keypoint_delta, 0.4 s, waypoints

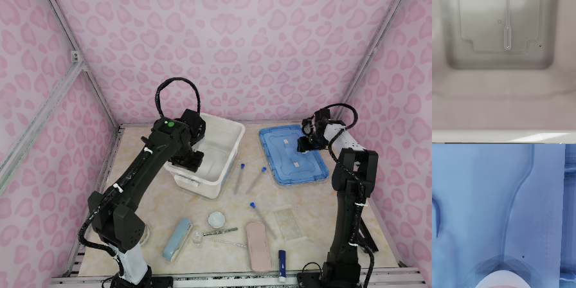R 402 848 663, -7 94 33, 99 1 16, 60. L -99 665 443, 8 98 19, 92 0 -39, 38. Camera 885, -1 77 63, 100 2 0

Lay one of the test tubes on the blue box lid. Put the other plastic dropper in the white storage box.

R486446491496500500506503492 L499501471514498485518500511
